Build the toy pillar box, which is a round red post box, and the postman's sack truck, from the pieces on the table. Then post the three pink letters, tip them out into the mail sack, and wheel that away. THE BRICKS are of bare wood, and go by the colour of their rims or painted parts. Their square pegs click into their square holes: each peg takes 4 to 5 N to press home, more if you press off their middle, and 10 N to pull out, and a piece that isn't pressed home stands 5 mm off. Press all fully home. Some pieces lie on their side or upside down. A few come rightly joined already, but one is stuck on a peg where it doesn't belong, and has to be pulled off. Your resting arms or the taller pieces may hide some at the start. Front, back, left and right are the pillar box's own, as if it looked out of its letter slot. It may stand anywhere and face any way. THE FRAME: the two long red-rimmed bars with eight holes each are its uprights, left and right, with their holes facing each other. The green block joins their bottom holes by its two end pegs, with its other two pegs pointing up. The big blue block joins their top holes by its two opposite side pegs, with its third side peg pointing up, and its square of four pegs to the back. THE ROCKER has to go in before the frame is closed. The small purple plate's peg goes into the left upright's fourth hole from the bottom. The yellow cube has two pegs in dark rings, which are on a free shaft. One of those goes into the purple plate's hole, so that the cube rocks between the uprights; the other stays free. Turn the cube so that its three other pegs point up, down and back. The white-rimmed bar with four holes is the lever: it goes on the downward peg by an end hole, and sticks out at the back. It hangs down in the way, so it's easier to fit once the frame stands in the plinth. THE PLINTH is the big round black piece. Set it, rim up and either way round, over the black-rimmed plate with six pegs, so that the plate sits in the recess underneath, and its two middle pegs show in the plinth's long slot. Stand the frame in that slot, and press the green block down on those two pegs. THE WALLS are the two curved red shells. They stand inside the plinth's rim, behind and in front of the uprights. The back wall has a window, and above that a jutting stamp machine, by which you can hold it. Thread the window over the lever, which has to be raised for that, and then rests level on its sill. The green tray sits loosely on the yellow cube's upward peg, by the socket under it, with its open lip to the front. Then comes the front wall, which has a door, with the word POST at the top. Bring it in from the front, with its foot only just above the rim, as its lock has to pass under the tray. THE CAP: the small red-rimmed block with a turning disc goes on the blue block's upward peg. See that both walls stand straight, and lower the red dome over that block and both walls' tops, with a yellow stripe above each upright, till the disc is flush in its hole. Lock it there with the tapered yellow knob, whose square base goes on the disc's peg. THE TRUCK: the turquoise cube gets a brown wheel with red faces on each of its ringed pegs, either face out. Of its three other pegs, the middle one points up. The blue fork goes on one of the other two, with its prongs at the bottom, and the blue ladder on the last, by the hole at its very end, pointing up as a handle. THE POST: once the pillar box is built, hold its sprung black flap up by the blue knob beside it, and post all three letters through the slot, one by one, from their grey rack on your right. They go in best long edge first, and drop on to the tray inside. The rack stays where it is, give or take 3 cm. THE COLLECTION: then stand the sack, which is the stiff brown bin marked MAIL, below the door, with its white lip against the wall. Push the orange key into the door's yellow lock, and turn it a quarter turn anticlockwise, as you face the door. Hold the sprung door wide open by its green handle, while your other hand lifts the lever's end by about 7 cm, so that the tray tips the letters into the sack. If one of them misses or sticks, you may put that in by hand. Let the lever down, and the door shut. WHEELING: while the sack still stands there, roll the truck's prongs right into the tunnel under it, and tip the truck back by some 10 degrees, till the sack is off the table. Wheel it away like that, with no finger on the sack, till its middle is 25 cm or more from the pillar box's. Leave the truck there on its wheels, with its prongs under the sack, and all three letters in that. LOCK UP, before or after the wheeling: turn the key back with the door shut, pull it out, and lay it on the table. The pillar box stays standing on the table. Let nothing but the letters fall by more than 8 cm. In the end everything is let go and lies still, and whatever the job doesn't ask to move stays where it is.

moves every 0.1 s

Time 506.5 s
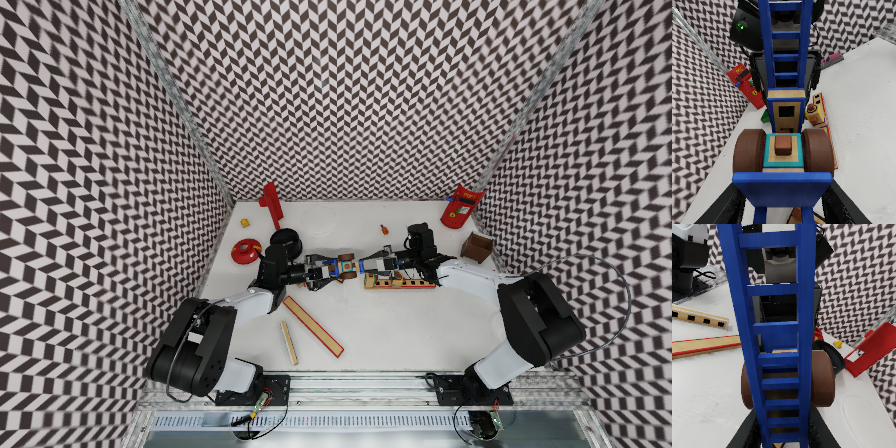C551 R516659335402521496486450585031 L500660333597513522512551415052

R501498503
R500499502
R500499501500500500490
hold
R500498502
R500497503
R500497503
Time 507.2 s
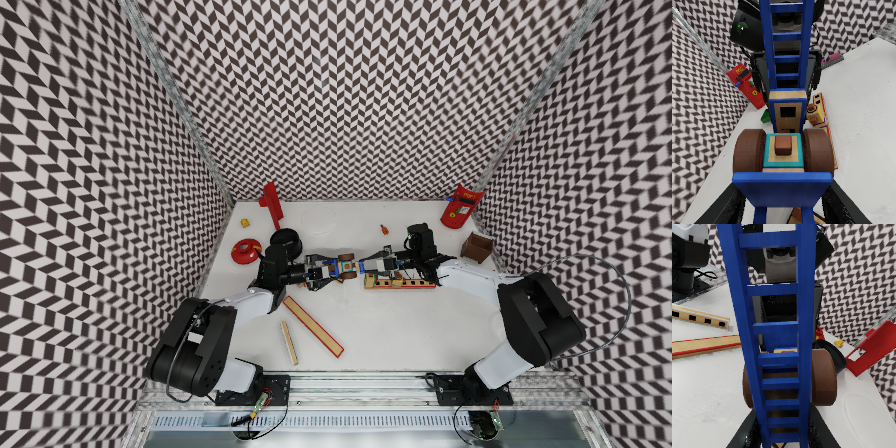C551 R516660334402521496486450586031 L500660333597513522512551415052

R500496503
R500495504
R500495504
R500495504
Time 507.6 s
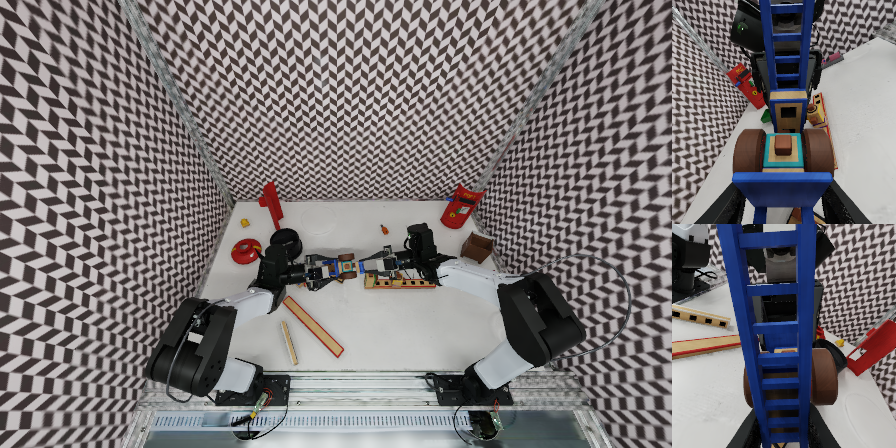C551 R516660334402521496486451586031 L500660333597513522512551415052

R500495503
R500495503
R499496503
R499497502
R499496502
R500497502
R500497502
R500497502
R500497502
R499497502
R499497502
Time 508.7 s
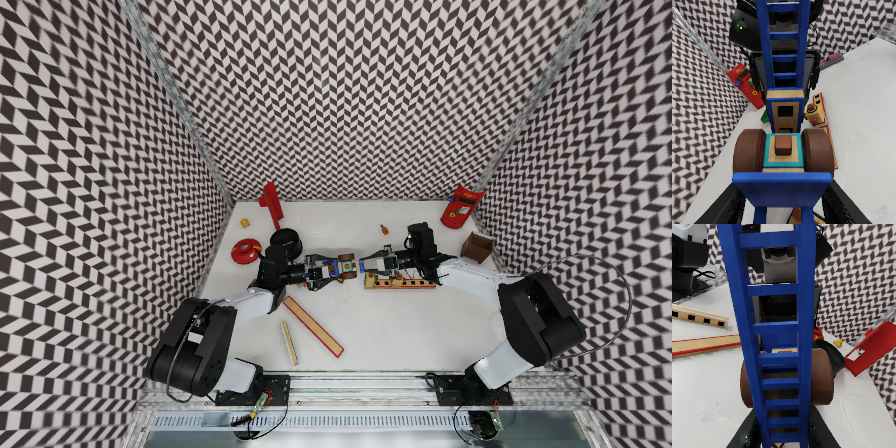C551 R516659335402521496486450585031 L500660333597513522512551415052

R499498501
R500498501
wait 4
R498500500
R497500499
R496500499
R496500500501500500490
R496500500
R496500500
R496499500
R496499500
R496499500
R496499500
R496499500
